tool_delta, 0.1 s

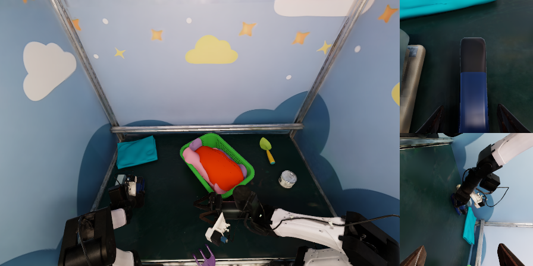R -5 665 249, -95 29 11, -26 -93 25, 77. L -321 823 390, -2 69 73, 100 1 3, 61. Camera 849, -1 71 70, 100 1 0

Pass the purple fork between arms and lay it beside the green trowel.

R500500500500500500501 L496503498498497499501
